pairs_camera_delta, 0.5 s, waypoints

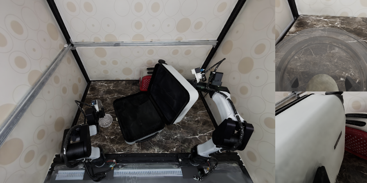R 307 -57 769, -81 -24 54, 59 -28 76, 0. L -313 133 906, -12 -44 89, 99 -8 9, 65. Camera 870, 0 -64 -76

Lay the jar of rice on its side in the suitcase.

R: position x=-10 y=+5 z=-2 rotation rx=-1.1 ry=-2.1 rz=-0.8 | L: position x=+28 y=-49 z=-99 rotation rx=-11.6 ry=+1.4 rz=+10.5 grip=-15
